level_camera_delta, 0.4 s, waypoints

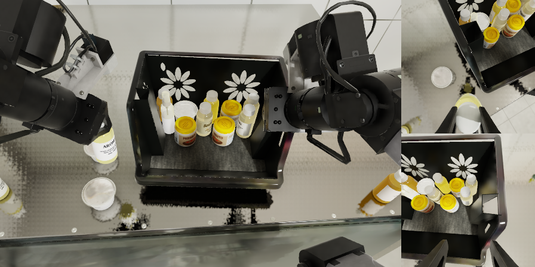R 161 353 354, -5 74 67, 100 3 5, 50. L -151 355 315, 24 83 50, 91 -1 -42, 27. Camera 556, 4 76 64, 100 -5 0

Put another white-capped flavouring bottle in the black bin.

R573506462495518497503 L563489488503516499473
